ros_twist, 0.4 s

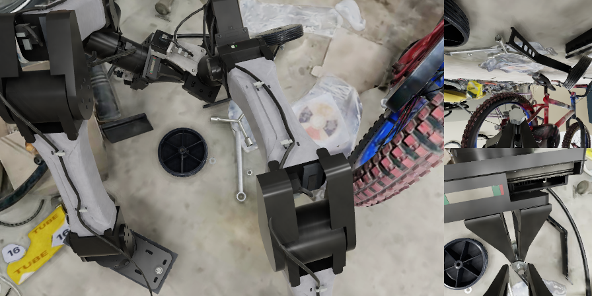R 358 223 163, 3 56 -83, 99 7 9, 21. L 356 245 141, 24 -80 -55, 96 29 -1, 7. Camera 90 17 851, 23 11 -97, 45 -89 0

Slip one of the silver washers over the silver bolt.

right_twist: {linear: {x: -0.006, y: -0.003, z: -0.004}, angular: {x: 0.01, y: 1.01, z: -1.39}}
right_gripper: {position: 0.034}
left_twist: {linear: {x: 0.000, y: -0.003, z: -0.001}, angular: {x: 0.00, y: -0.01, z: 0.00}}
left_gripper: {position: 0.000}
